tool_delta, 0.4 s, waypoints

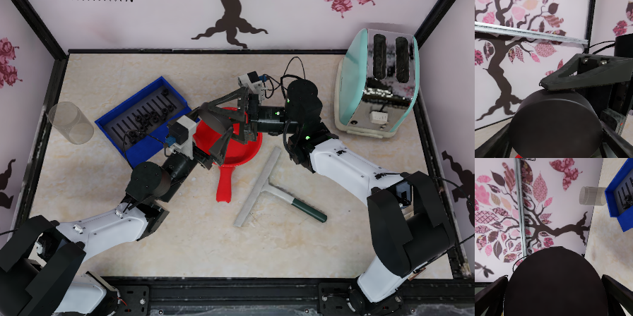R -41 617 362, -100 4 7, 5 100 5, 92. L -49 619 351, 58 -18 79, 80 -4 -60, 83. Camera 875, 0 92 40, 100 0 0

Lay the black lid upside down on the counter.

R497504437498515503501 L493499497500496500459
